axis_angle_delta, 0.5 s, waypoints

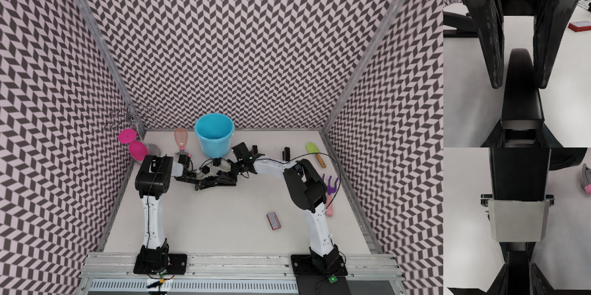R 368 84 67, 1 77 -64, 100 0 1, 26. L 365 112 13, 0 -93 -38, -100 0 2, 31. Camera -120 53 885, 64 2 -77, 1 -100 -2

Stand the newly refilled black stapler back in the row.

right position: -0.4 -3.6 -0.3; rotation: 0.99 0.13 0.04 10.4; gripper: 5.4
left position: 0.0 0.0 0.0; rotation: 0.83 0.51 0.22 0.1; gripper: 1.9
